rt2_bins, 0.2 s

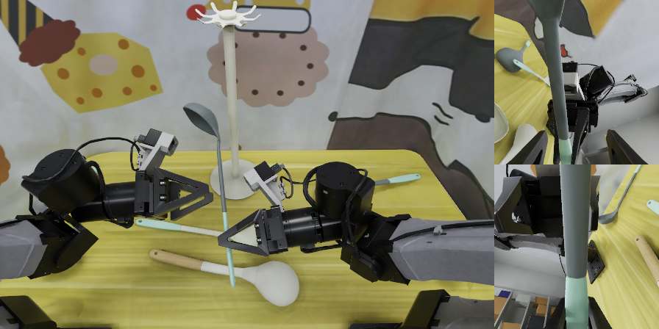R 128 3 171, -9 99 -13, 39 -9 -92, 20. L 185 42 216, 8 -100 3, -42 -1 91, 60. Camera -55 -26 552, 67 -1 -75, -1 -100 0

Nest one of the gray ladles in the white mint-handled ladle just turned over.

0 128 128 128 128 128 128 255 129 123 128 129 128 128 88
